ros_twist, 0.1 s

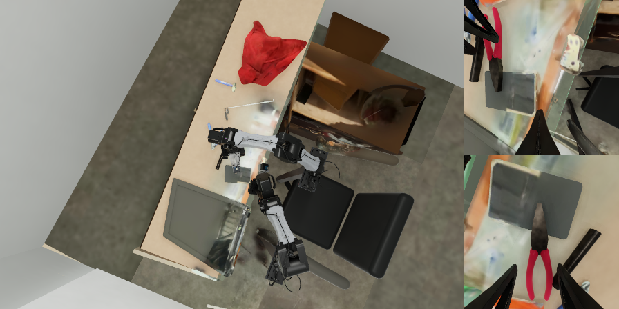R 389 -149 43, -13 20 -97, 86 51 -2, 59. L 252 -73 38, 39 -31 -87, -91 -27 -31, 0. Camera 328 23 1463, 5 -12 -99, -93 -36 0

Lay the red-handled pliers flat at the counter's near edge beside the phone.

right_twist: {linear: {x: -0.001, y: -0.001, z: -0.030}, angular: {x: 0.00, y: 0.00, z: 0.00}}
right_gripper: {position: 0.059}
left_twist: {linear: {x: 0.000, y: -0.002, z: -0.025}, angular: {x: 0.00, y: 0.00, z: 0.00}}
left_gripper: {position: 0.000}
